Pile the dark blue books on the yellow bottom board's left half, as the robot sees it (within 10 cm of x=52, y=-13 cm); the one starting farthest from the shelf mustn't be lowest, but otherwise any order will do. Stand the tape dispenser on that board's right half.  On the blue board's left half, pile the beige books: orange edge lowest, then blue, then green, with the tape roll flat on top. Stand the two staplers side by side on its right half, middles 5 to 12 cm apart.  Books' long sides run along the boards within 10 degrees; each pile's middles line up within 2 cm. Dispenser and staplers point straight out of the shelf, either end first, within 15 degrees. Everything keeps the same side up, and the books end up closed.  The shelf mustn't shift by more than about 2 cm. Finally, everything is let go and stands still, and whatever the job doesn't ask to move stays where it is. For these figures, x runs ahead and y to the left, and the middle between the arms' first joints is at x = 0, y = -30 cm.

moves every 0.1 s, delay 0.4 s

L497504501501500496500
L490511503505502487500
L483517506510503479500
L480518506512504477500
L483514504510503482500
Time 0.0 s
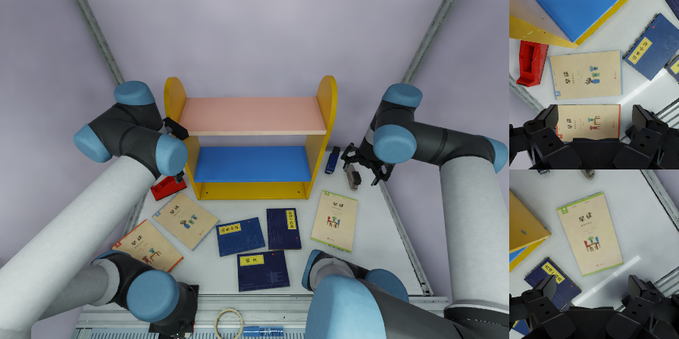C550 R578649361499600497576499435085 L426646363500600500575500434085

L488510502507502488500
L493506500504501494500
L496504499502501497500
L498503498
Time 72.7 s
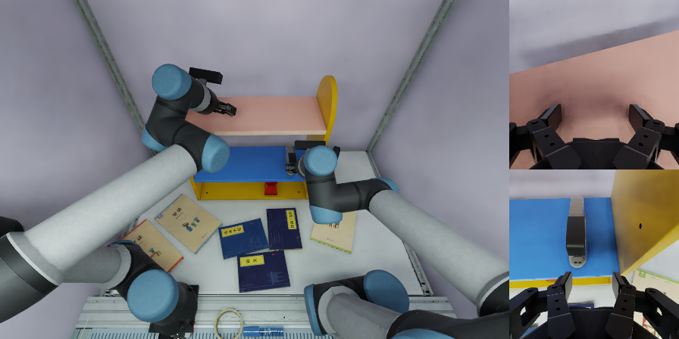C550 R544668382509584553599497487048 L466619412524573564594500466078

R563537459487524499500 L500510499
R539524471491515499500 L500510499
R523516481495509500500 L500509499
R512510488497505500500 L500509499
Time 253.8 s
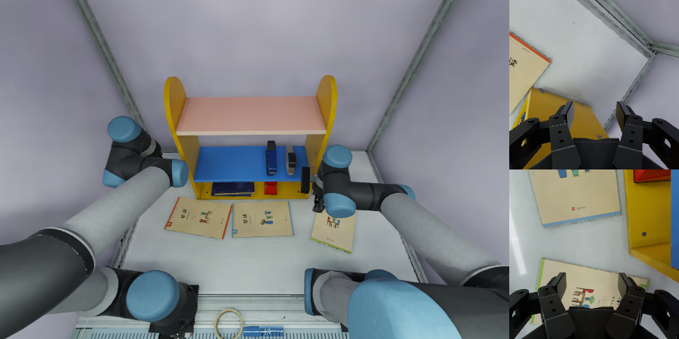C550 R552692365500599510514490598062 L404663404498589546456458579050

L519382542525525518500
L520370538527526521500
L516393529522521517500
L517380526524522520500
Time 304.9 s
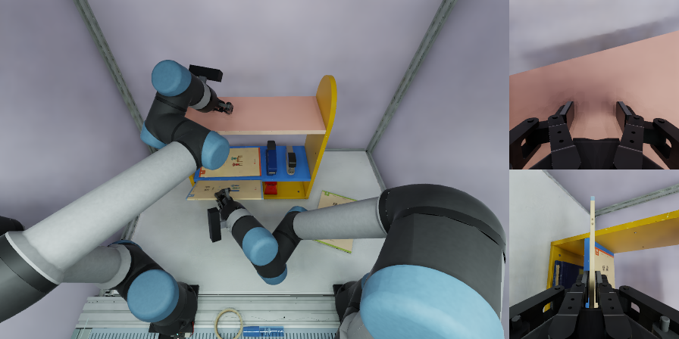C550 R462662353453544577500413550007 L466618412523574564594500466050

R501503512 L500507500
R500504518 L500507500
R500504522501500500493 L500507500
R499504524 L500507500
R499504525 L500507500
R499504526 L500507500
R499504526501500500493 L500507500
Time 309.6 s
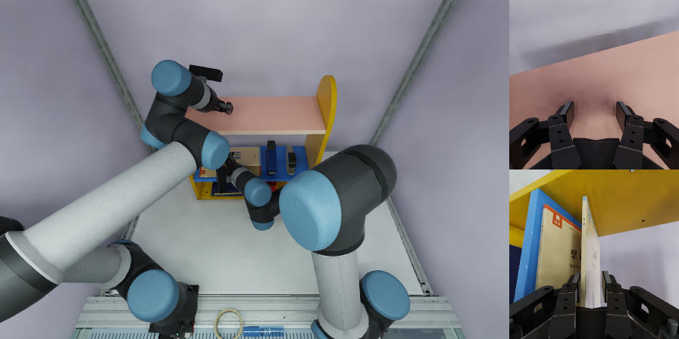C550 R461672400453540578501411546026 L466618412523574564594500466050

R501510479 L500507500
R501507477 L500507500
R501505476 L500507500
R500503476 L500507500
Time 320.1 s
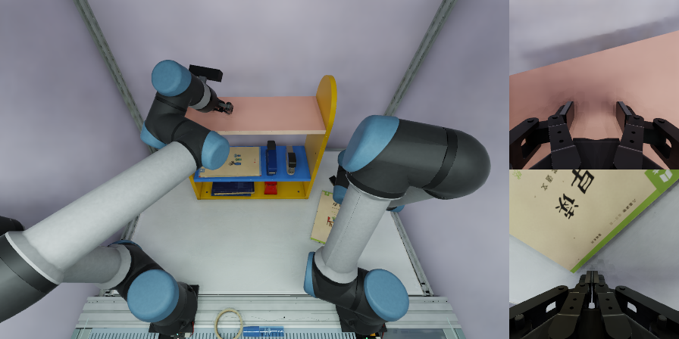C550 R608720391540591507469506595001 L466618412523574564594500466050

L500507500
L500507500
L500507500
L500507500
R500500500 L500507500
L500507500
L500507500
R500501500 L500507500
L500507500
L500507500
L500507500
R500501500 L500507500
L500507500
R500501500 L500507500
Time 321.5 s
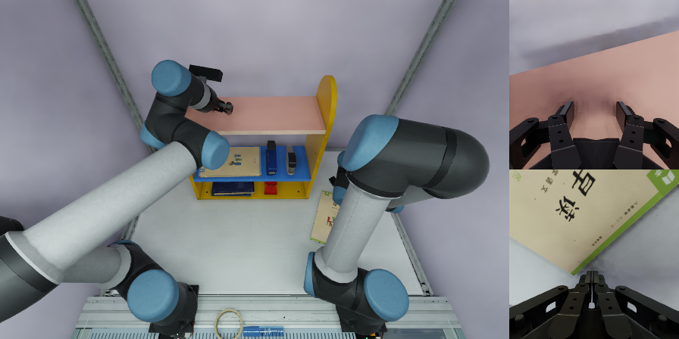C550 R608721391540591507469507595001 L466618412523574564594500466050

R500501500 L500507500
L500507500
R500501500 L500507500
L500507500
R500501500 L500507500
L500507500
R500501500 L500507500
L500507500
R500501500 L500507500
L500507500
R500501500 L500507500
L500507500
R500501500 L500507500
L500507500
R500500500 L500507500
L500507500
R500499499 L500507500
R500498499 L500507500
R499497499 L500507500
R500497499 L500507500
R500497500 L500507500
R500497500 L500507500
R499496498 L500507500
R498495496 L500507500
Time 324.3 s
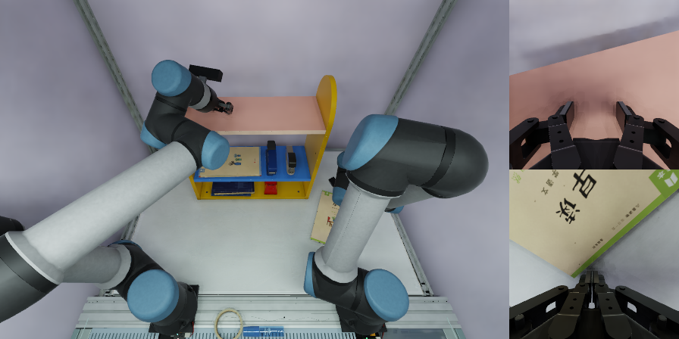C550 R607721391540591507469507595001 L466618412523574564594500466050

R500498481500505500499 L500507500
R500498485500504500499 L500507500
R500498483500505500499 L500507500
R499499481500506500499 L500507500
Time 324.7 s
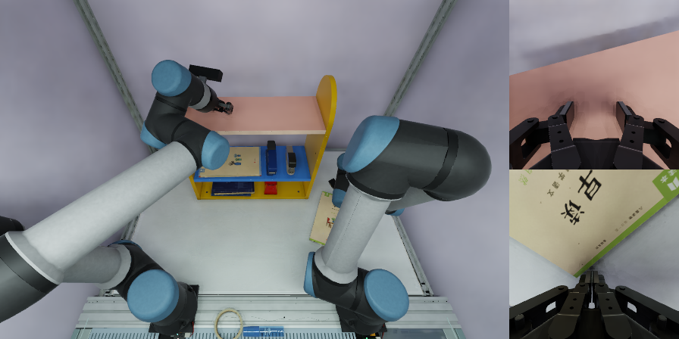C550 R607721387540591507470507595001 L466618412523574564594500466050

R500499485500505500499 L500507500
R499499483500506500499 L500507500
R498499481500507500499 L500507500
R499499484500506500499 L500507500
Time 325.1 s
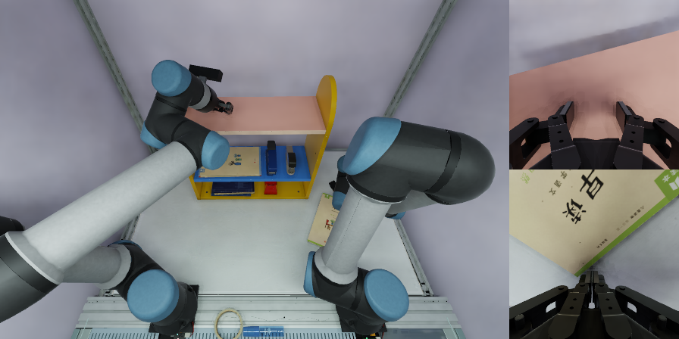C550 R606721383541591505473506596001 L466618412523574564594500466050

R498499482500507500499 L500507500
R497499481500507500499 L500507500
R496499479500508500499 L500507500
R495499477500508500499 L500507500
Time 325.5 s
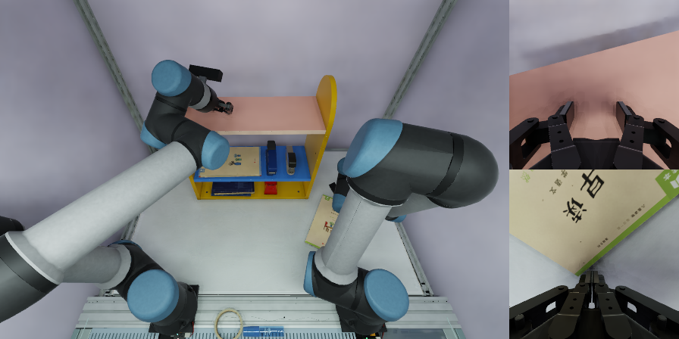C550 R606721379541591503478506597001 L466618412523574564594500466050

R496499482500507500499 L500507500
R496499481500507500499 L500507500
R495499481500507500499 L500507500
R496499484500506500499 L500507500
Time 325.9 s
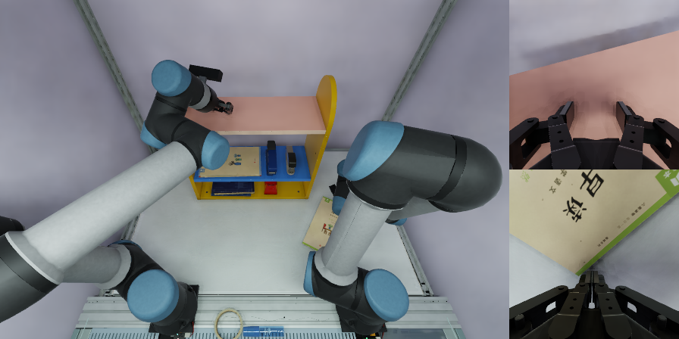C550 R605720375541591501484506598001 L466618412523574564594500466050

R496500483500506500499 L500507500
R495500481500507500499 L500507500
R496500485500505500499 L500507500
R495499483500506499499 L500507500
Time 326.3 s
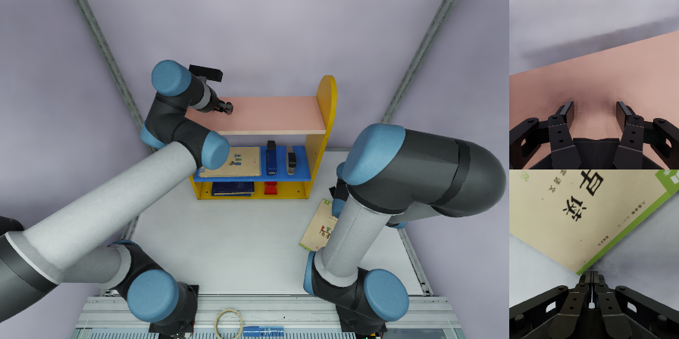C550 R604720371541591499489506599001 L466618412523574564594500466050

R494499482500507499499 L500507500
R495499485500506499499 L500507500
R494499483500506500499 L500507500
R494499482500507500499 L500507500
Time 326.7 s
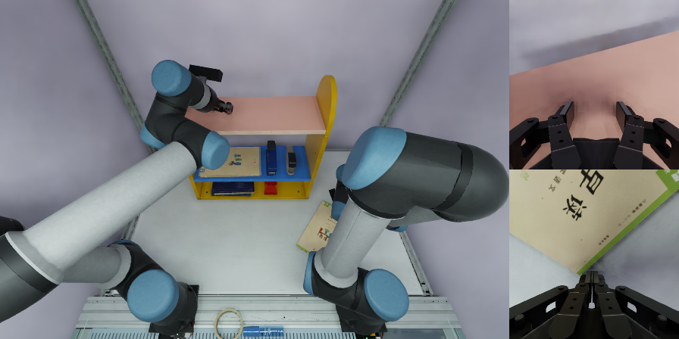C550 R603721367541591497494506600001 L466618412523574564594500466050

R495500485500505500499 L500507500
R494500484500506500499 L500507500
R493500482500507500499 L500507500
R494499486500506500499 L500507500
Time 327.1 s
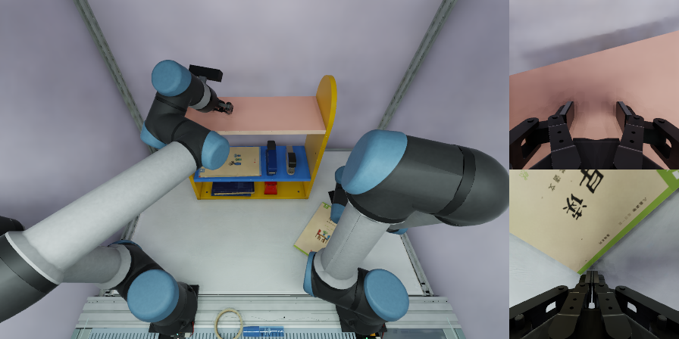C550 R601720363541591495499506600001 L466618412523574564594500466050

R493499484500506500499 L500507500
R493499482500507500499 L500507500
R494499486500505500499 L500507500
R493500484500506500499 L500507500
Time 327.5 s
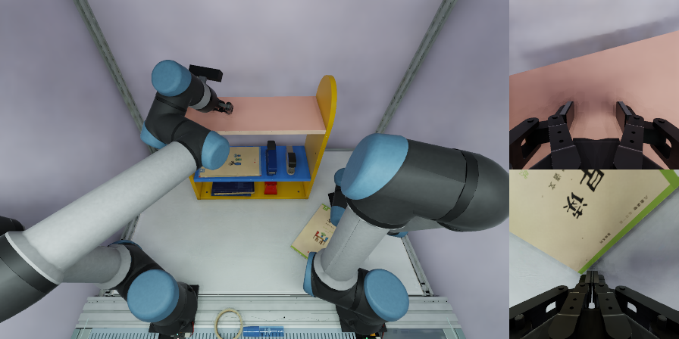C550 R600720359540591493504506600001 L466618412523574564594500466050

R492500483500507500499 L500507500
R493500486500506500499 L500507500
R492499484500506500499 L500507500
R491499483500507500499 L500507500
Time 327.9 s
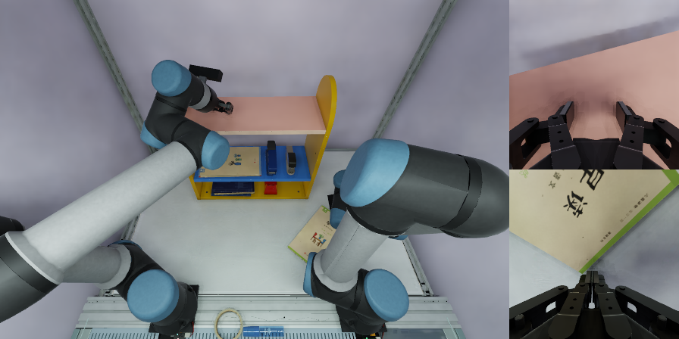C550 R598720355540591491509506599001 L466618412523574564594500466050

R492499486500505500499 L500507500
R491499485500506500499 L500507500
R490500484500507500499 L500507500
R492500487500506500499 L500507500
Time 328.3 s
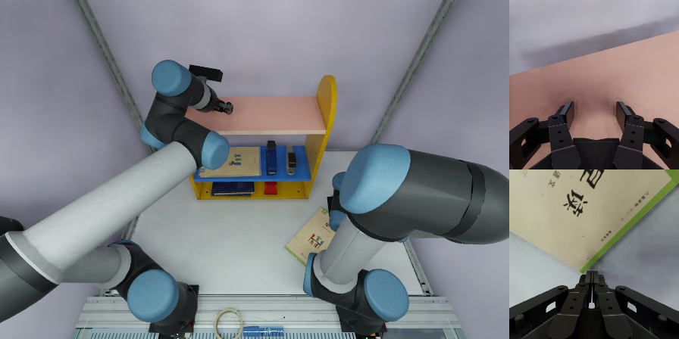C550 R596720352539591489514506599001 L466618412523574564594500466050

R491500485500506500499 L500507500
R490500484500507500499 L500507500
R492500487500505500499 L500507500
R490500486500506500499 L500507500
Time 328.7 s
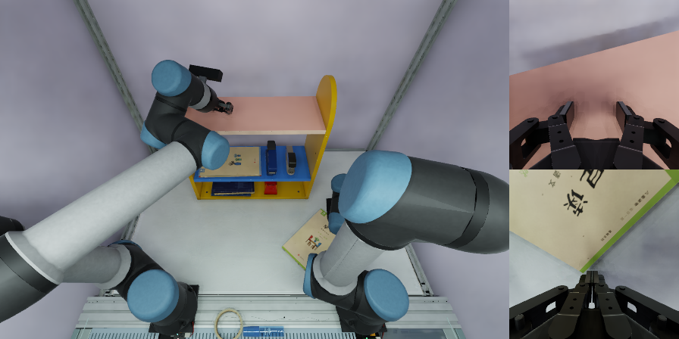C550 R594720348539591487520506598001 L466618412523574564594500466050

R489499485500506500499 L500507500
R490499487500505500499 L500507500
R489499487500506500499 L500507500
R489500487500506500499 L500507500
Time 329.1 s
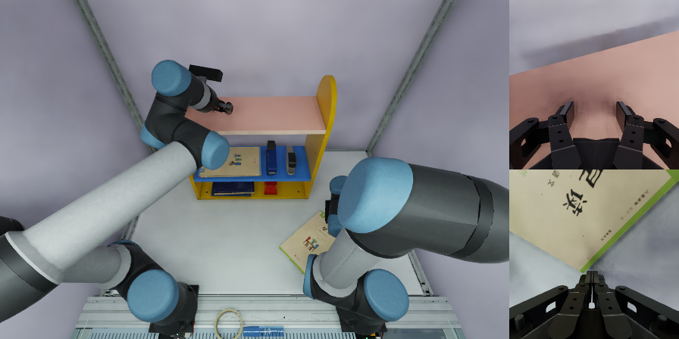C550 R592720345538591485524506597001 L466618412523574564594500466050

R490500488500506500499 L500507500
R490500488500506500499 L500507500
R490500489500505500499 L500507500
R490500490500505500499 L500507500
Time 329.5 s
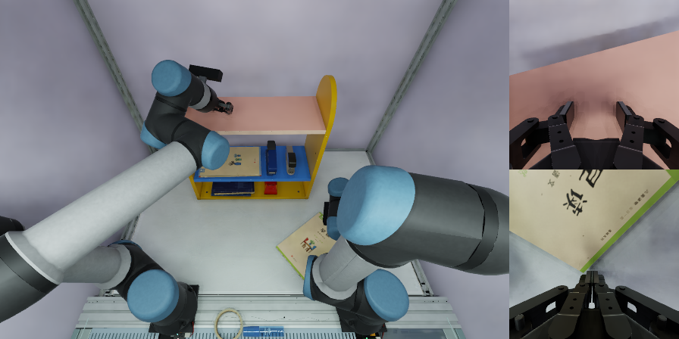C550 R590720342537591483529506596001 L466618412523574564594500466050

R490500491500504500499 L500507500
R491500492500504500499 L500507500
R492500492500503500499 L500507500
R492500493500503500499 L500507500
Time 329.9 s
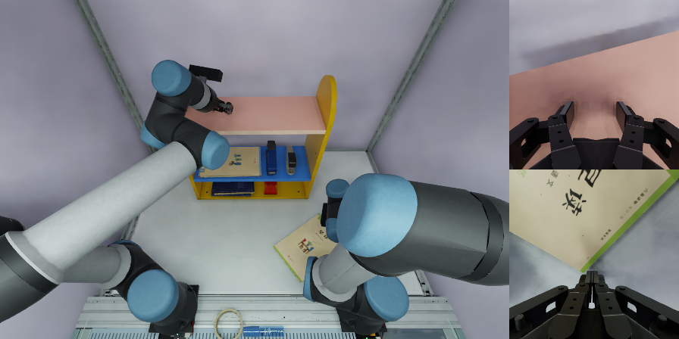C550 R587720339536591481533506594001 L466618412523574564594500466050

R493500493 L500507500
R493500494500503500499 L500507500
R494500495 L500507500
R495500496 L500507500
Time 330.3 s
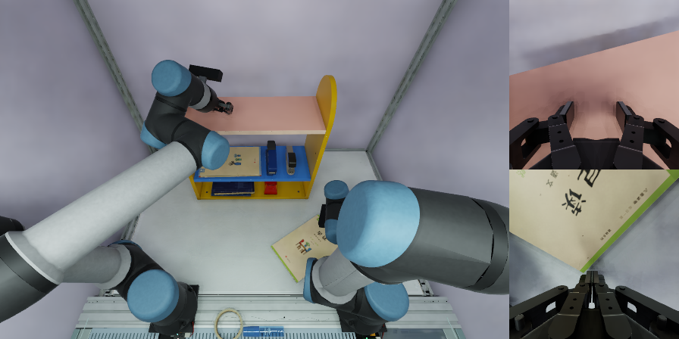C550 R585720337536591480536506593001 L466618412523574564594500466050

R495499496 L500507500
R496499496 L500507500
R496499497 L500507500
R496500497500501500499 L500507500
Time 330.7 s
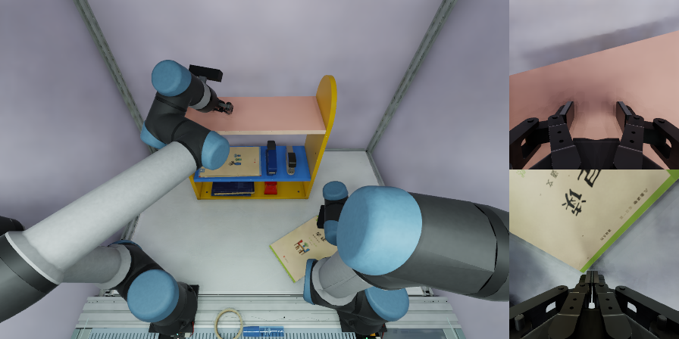C550 R584720336536591479538506592001 L466618412523574564594500466050

R496500497 L500507500
R496500497 L500507500
R496500497 L500507500
R496500497500501500499 L500507500
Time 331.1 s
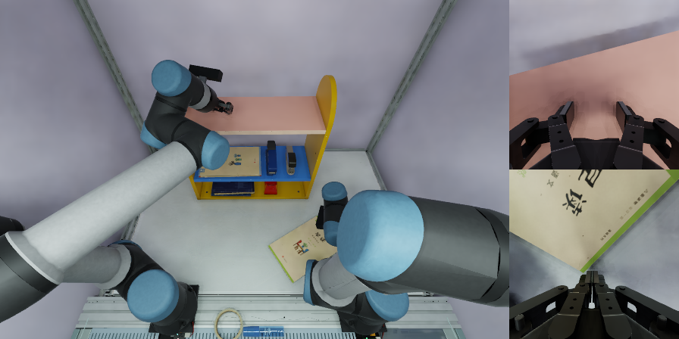C550 R583720335536591479539506592001 L466618412523574564594500466050

R496500497 L500507500
R496500497500502501499 L500507500
R496500497 L500507500
R496500497 L500507500
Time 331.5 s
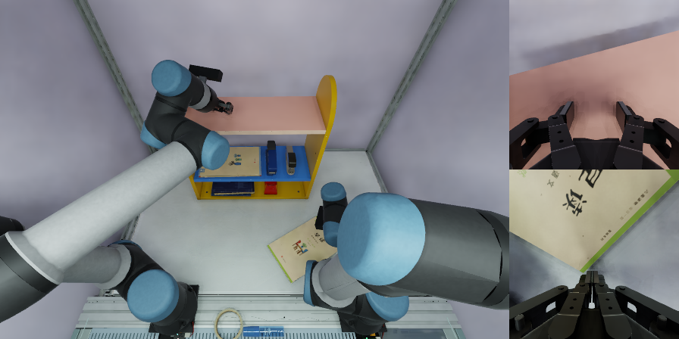C550 R582720335536591479539506592001 L466618412523574564594500466050

R497500498 L500507500
R498500499 L500507500
L500507500
L500507500
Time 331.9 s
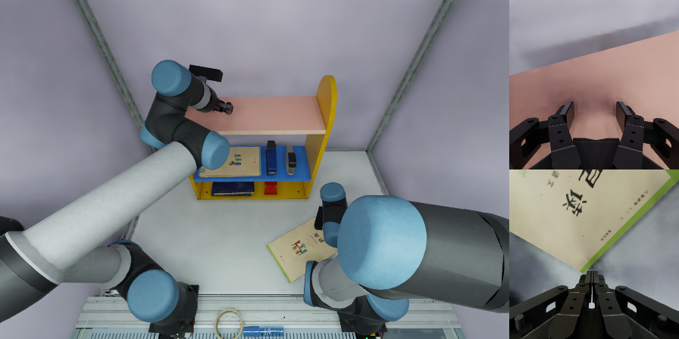C550 R581720334535591478540506591001 L466618412523574564594500466050

L500507500
L500507500
L500507500
L500507500
R500501500500496499499 L500507500
R500502500500492499499 L500507500
R495502497500494499499 L500507500
R490502494500496499499 L500507500
R490502494 L500507500
R487501492500501500499 L500507500
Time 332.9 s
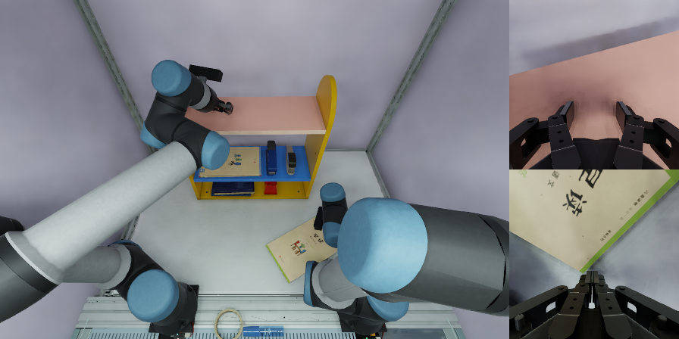C550 R581720334535591479539506592001 L466618412523574564594500466050

R485501490500503500499 L500507500
R487500491500503500499 L500507500
R485500490500504500499 L500507500
R484500489500505500499 L500507500
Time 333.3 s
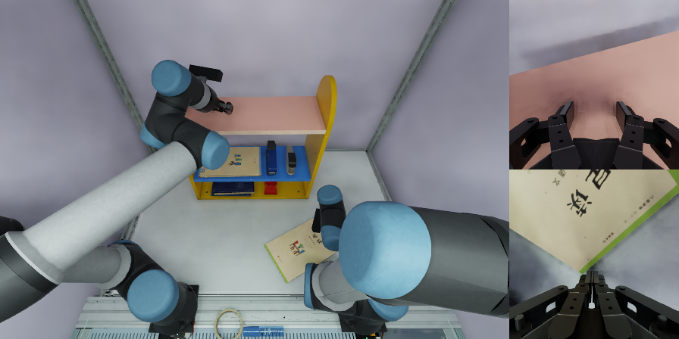C550 R578721333536591480536506593001 L466618412523574564594500466050

R487500491500504500499 L500507500
R485500491500505500499 L500507500
R484500491500506500499 L500507500
R487500493500505500499 L500507500
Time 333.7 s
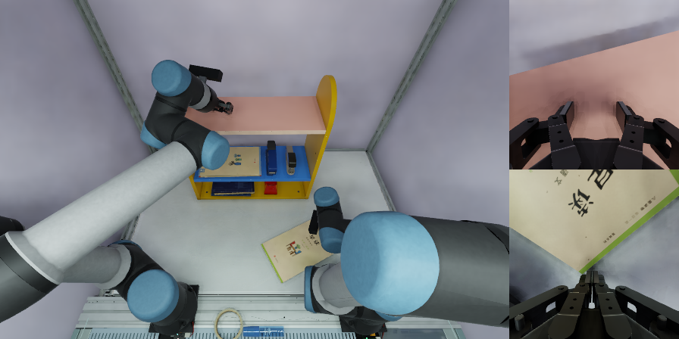C550 R575721330535591479539506592001 L466618412523574564594500466050

R486500492500506500499 L500507500
R485499492500506500499 L500507500
R487499494500505500499 L500507500
R485499493501505500499 L500507500
